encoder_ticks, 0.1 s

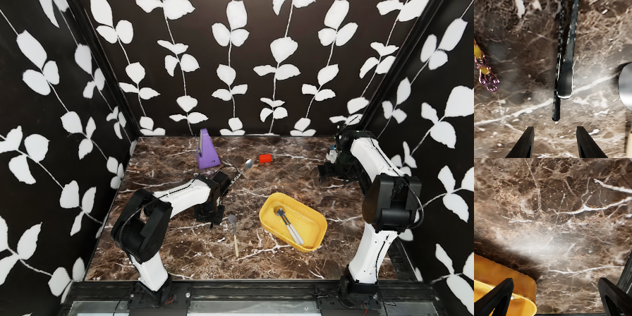R joints -3 114 99 -76 0 -3, 380 -325 124, -1 0 -100, -2 -100 0, 92. L joints -31 100 61 -53 -1 -22, 245 158 41, -3 3 -100, -17 -99 -2, 45. Camera -117 60 877, 63 0 -77, 0 -100 1
2009,3345,3179,1189,2047,2017,92,1692,3181,2742,1441,2032,1800,45

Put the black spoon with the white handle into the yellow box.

2009,3345,3179,1189,2047,2017,92,1697,3192,2709,1502,2028,1823,45
